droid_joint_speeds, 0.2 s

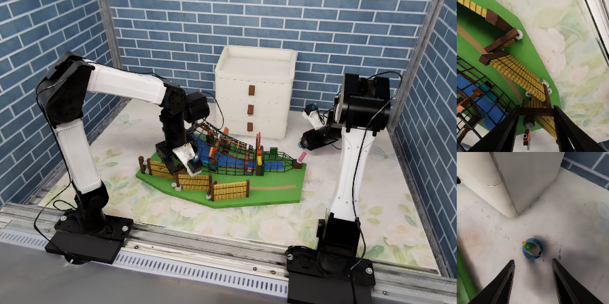R joints -3 119 72 -8 -27 -36, 488 -260 37, 53 42 -73, 64 -77 2, 56. L joints -42 91 62 -61 0 90, 202 128 92, 1 -1 -100, -75 66 -1, 52. Camera -467 -153 704, 77 15 -62, 20 -98 0

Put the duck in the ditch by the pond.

[0.00, 0.00, 0.00, 0.00, 0.00, 0.00, 0.39, -0.03, 0.04, 0.02, -0.01, -0.04, -0.25, 0.87]
